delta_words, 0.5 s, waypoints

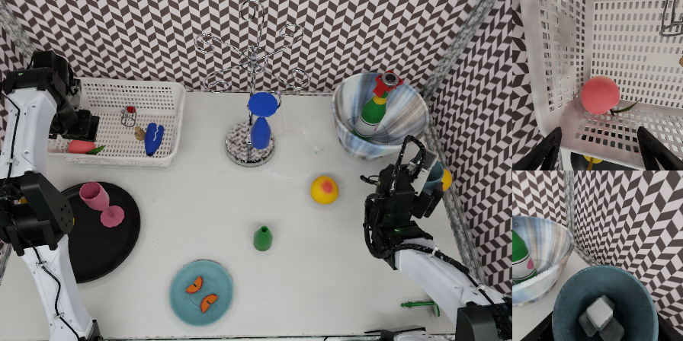R 395 684 373, 70 26 66, 71 -20 -68, 77. L -427 729 500, -20 96 19, 98 20 5, 83. Camera 851, 3 87 49, 100 -3 0

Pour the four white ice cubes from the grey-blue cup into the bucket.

R right 12 up 54 away 87 tipnear 22 cw 2 tipright 18 close 41 L open 1
